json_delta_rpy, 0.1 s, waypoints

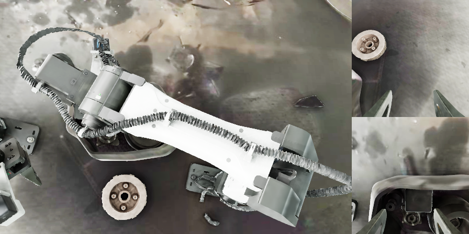R 121 59 107, 25 12 -96, 31 -95 -3, 65. L -95 153 127, -46 -52 -71, -75 66 1, 57. Camera -1 -4 703, 20 -16 -97, 22 -95 21

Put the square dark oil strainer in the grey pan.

{"right": {"position": {"x": -10.4, "y": -19.0, "z": 35.4}, "rotation": {"roll": -3.5, "pitch": 1.2, "yaw": 0.1}, "grip": 0.68}, "left": {"position": {"x": 0.1, "y": -0.2, "z": 0.7}, "rotation": {"roll": 0.1, "pitch": -0.1, "yaw": -0.1}}}
